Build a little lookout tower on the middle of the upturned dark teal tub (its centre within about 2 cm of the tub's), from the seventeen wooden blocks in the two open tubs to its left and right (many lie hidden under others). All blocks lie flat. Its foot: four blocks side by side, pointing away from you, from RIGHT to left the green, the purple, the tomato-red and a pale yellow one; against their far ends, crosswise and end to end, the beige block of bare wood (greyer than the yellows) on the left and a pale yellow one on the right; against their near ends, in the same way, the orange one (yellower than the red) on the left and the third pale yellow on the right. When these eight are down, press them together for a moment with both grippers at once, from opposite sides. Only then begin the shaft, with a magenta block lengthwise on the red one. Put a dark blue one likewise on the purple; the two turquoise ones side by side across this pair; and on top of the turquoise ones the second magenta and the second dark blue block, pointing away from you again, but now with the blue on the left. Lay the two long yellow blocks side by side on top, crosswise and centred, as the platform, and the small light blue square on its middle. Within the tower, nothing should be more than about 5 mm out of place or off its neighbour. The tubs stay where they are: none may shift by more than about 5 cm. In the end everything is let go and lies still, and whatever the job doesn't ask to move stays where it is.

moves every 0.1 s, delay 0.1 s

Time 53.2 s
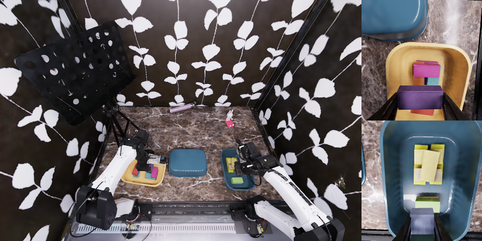C552 R581700322500597523600500500029 L464700326521598500488503401062

R467496575506487502490 L572499522501489497490
R463491585510485503490 L578497531505487496490
R460490588511485504490 L581496534506487495490
R461492583510485504490 L578499534506488495490
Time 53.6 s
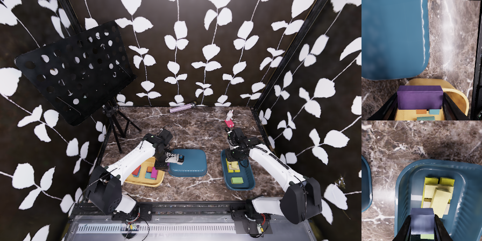C552 R574702343500598521600498509029 L486702328520598496489498401062

R462494576509486504490 L575502533504489496490
R468504561507488504490 L562505528503490498490
R472513548506489503490 L551506524502492499490
R480529528503492503490 L535503518502494499490
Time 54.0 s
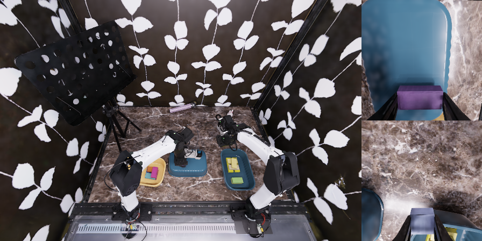C552 R566704365497596526598498518029 L509705335521598498496499400062

R484539517501493502490 L524500514502496499490
R487539510499495502490 L514497511503497498490
R489537505496495501490 L508495509503498498490
R489526505497496501490 L505495507503499498490
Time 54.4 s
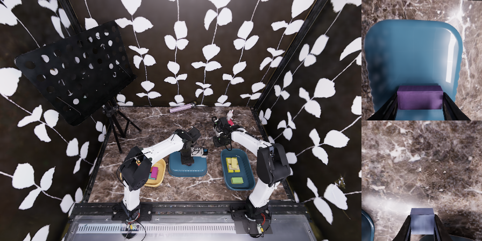C552 R564716370497597524598498520029 L515707337520598498499498400062

R490517504498496501490 L505495507503499498490
R490508503499496502490 L505495507503499498490
R491504502500496502490 L505495507503499498490
R491502502500496502490 L506495507503500498490
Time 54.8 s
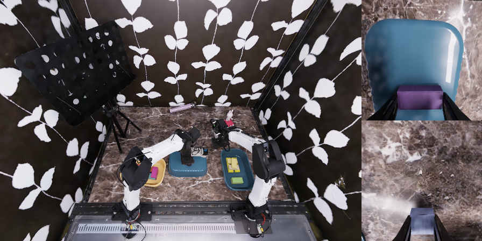C552 R564722370498598521598497521029 L515707337520598498500498400062

R491501502500496502490 L505495506
R491502501500496502490 L503497504
R491502501500496502490
R492501501500497502490
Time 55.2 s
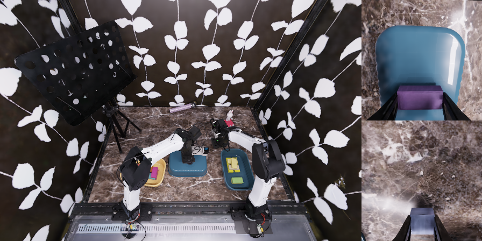C552 R564722370497598521598498522029 L517706339522598501500501400062

R495501501
R497499501
R499499502
R499498502
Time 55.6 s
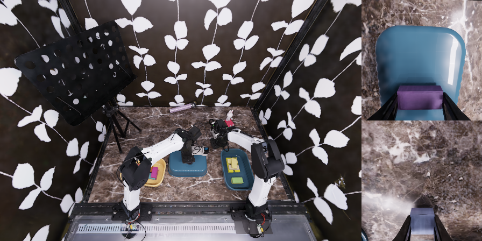C552 R562723370496598521597499524029 L517706339521598501500501400062

R500498502
R500498502
hold
hold
hold
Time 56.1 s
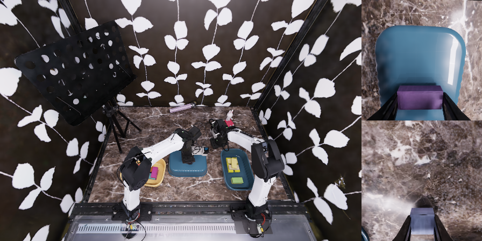C552 R562722371495598521597500524029 L517706339521598501500501400062

hold
R501503499 L500502500
R501505499499500500490 L500504500499500501490
R501507499 L500505500
R501507499498500499490 L500505500
R501505499499500499515 L500503500
R501503499499500500515
R500501500500500500511 L500501500499500500515
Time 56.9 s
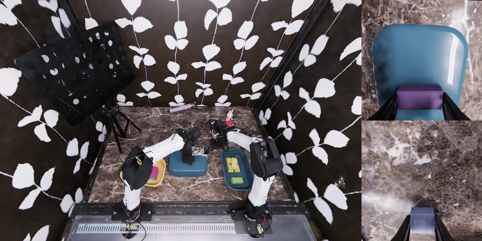C552 R562724371496598520597499524032 L517707339520598500500500400062

L499501499499500500515
R500491500 L499501499499500500511
R500482501501500500500
R500460500 L499491499
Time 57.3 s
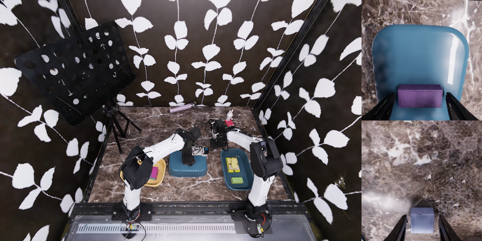C552 R562724371496598520597499524043 L517707339520598500500500400075

R501442497501500500500 L499482499500500500500
R503427491503501501534 L494466498501500499500
R506419484505502502534 L487455496502500499500
R514436463506504502518 L466461491504502499500
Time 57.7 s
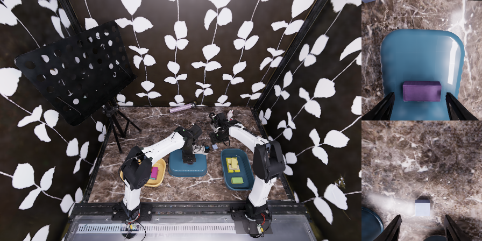C552 R561708374494597524597500524066 L517703340521598500500501400075

R521455447506505503500 L449466488506503498500
R529480428505509503500 L425479486508505499500
R533494420506511504500 L414491486509507501500
R535503420508513505500 L411502486509510503500
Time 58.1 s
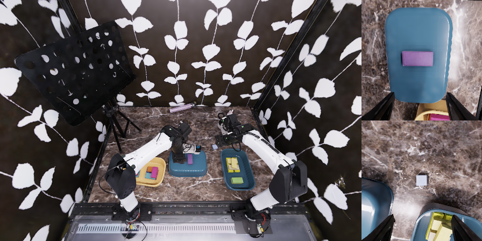C552 R566694357492594532598502521076 L501694336523597505498506400075

R535504425510514505500 L414505488510512504500
R534507430510514505500 L415508489510514504500
R535511432508515503500 L415509488510515504500
R531522441502513501500 L417510486508516504500
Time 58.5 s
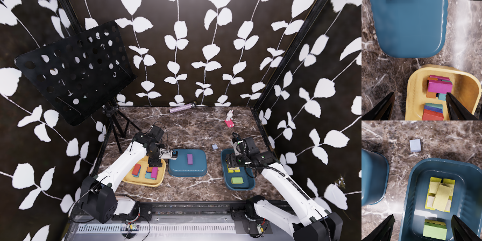C552 R576694331489590542599506513076 L471696333519598511493513401075

R527531450497511499500 L421511484506517503500
R521532466493509497500 L438516484503517501500
R516531475491507496500 L453521483501517499500
R511519486494505497500 L475519486500516498500
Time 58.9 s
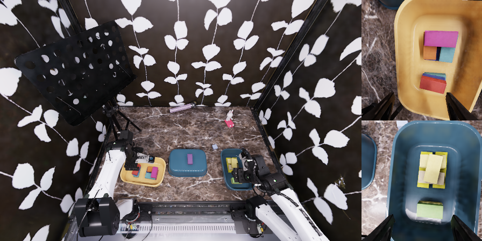C552 R582700317491589545600507506076 L445699331515597517489519402075

R508511492498505498500 L487515490501513497500
R507506495500504499500 L498509495501509497500
R506505496500504499500 L502506495501506497500
R506505496499504499500 L505504495500504497500
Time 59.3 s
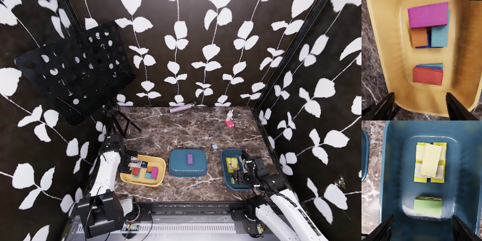C552 R583703315493591542600506504076 L437704329516597516478519404075

R506506496499503498500 L505504494499502497500
R505505497499503499500 L505503494499501497500
R504503498 L505503493499500497500
R502501499 L504502494499500497500
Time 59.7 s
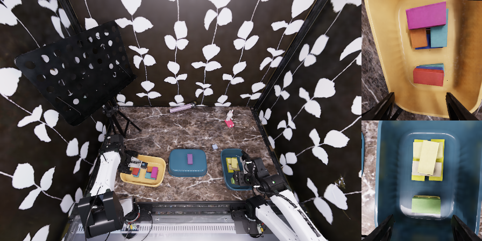C552 R584704314494591541600505502076 L437704329517597516475520405075

L502500496
L501499498
L501499498
L501499498
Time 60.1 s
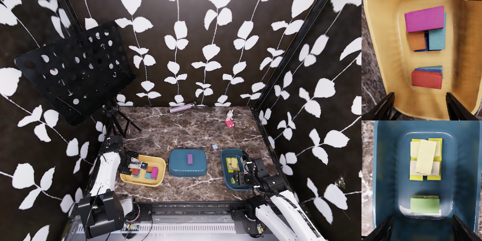C552 R585704314495591541600505501076 L438705328519597516475520405075

L500500498
hold
hold
hold
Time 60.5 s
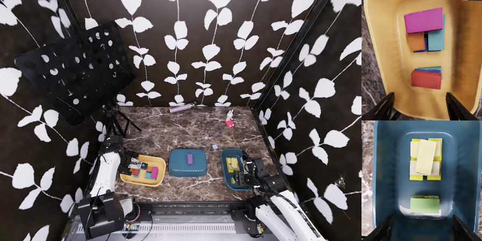C552 R585705314495591541600505501076 L438705328519597516475520405075

R500506501
R501513501
R501524501494499498500
R501530504489499497500
R499529506487498497500
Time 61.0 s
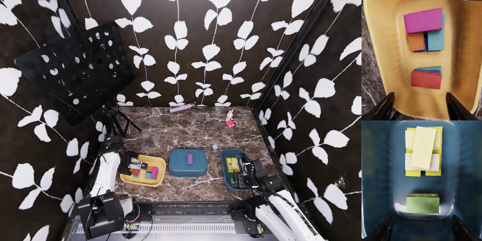C552 R585710312497593535600503499076 L438705328519597516475520405075

R498527507488498497500
R497516508494498499500
R496509508
R496504507
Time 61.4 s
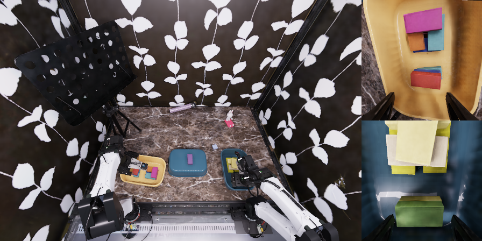C552 R586719312501598520600499499076 L438705328519597515475520405075

R497501505501498501500
R497500504
R498499503
R497499504
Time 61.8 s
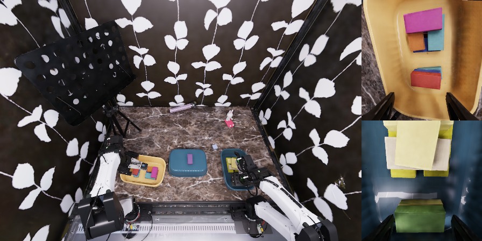C552 R586720313501598520600499499076 L438705328519597515475520405075

R498498504
R497499503
R498498502
R498498502
R499498502
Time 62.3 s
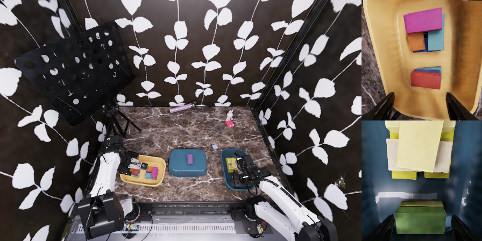C552 R586721313501598520600499500076 L438705328519597515475520405075

R499498502
R499498502
R499498502
hold
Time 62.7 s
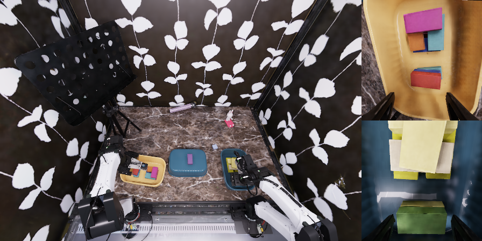C552 R585720314501598521600499501076 L438705328519597515475520405075

hold
hold
hold
R500500500501500501475
R500500500501500501475
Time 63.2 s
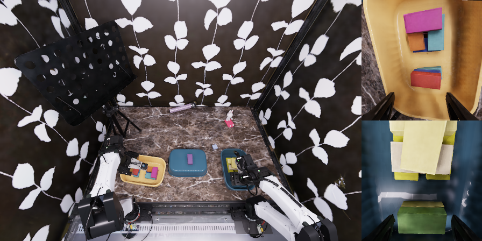C552 R585720314500598521600499501070 L438705328519597515475520405075

R500500500500500500486
R501501499499500500492
R501493499500500500492
R500485499501500500492
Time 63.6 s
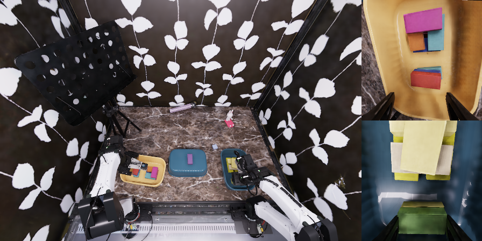C552 R585720314500598521600500500059 L438705328519597515475520405075

R500465499500498500490
R501449497
R493446498498487499490
R486453496497477498490
